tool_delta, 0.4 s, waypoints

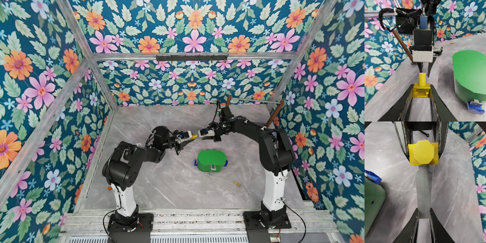R 116 795 523, -72 69 8, -22 -33 92, 19. L 46 741 486, 92 18 36, 27 36 -89, 28. Camera 888, -1 78 63, 100 1 0

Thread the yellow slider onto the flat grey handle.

R499497500503500500481 L500508507493501496472
